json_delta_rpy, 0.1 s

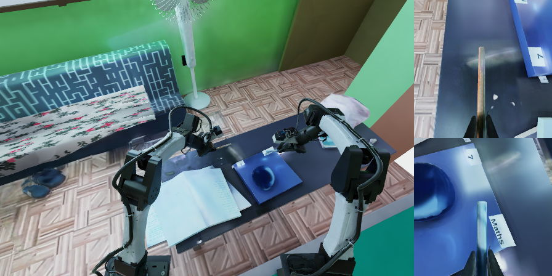R 436 -258 103, 6 57 -82, 99 7 12, 11. L 474 36 68, 21 -66 -72, -95 -32 2, 8. Camera -40 50 802, 62 2 -79, -1 -100 -3

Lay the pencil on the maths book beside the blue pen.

{"right": {"position": {"x": -1.0, "y": 7.3, "z": -0.5}, "rotation": {"roll": 0.0, "pitch": 0.0, "yaw": 1.8}, "grip": 0.06}, "left": {"grip": 0.02}}
